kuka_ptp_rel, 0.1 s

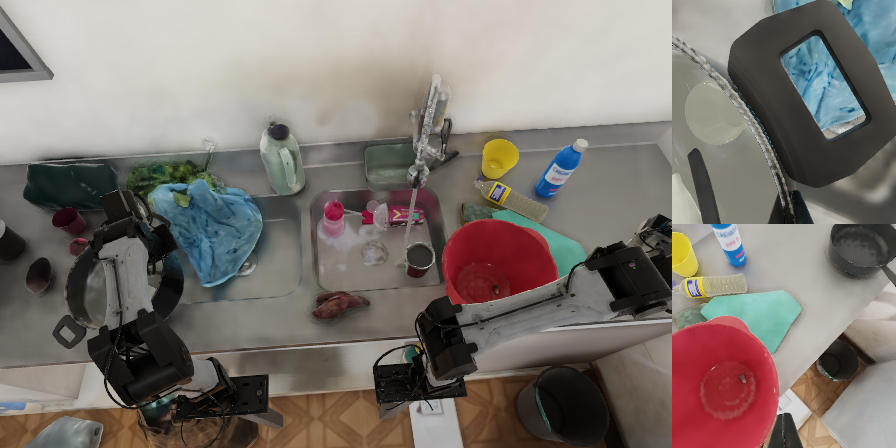R joints -82 80 102 -77 -24 -30, 110 -530 348, 47 -46 -76, -70 -71 0, 0. L joints 23 84 70 -53 1 -5, 315 360 170, 37 14 -92, 45 -89 4, 5. Camera -129 -40 988, 51 -2 -86, -7 -100 -2

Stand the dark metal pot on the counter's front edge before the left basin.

L: PTP_REL {A1 -3.39, A2 -0.96, A3 -0.73, A4 -0.83, A5 -1.67, A6 -4.60}
L: GRIP(0.0)
